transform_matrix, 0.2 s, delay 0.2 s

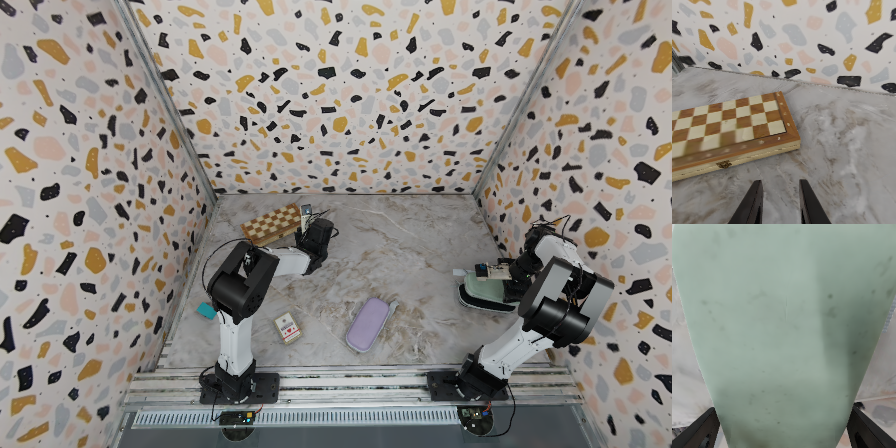R 255 -476 86, 1 0 -100, 98 -19 1, 85. L 477 151 117, 89 27 -37, 29 -96 0, 25. Camera -145 62 870, 64 -2 -77, -1 -100 1
right matrix: 0.189 0.982 0.014 0.255 0.982 -0.189 -0.004 -0.476 -0.001 0.014 -1.000 0.086; gripper: 0.085
left matrix: 0.354 0.294 0.888 0.477 0.108 -0.956 0.274 0.151 0.929 -0.001 -0.370 0.117; gripper: 0.025

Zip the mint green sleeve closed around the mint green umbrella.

right matrix: 0.189 0.982 -0.011 0.249 0.982 -0.189 0.005 -0.473 0.003 -0.012 -1.000 0.077; gripper: 0.046
left matrix: 0.354 0.295 0.888 0.477 0.109 -0.955 0.274 0.151 0.929 -0.001 -0.370 0.117
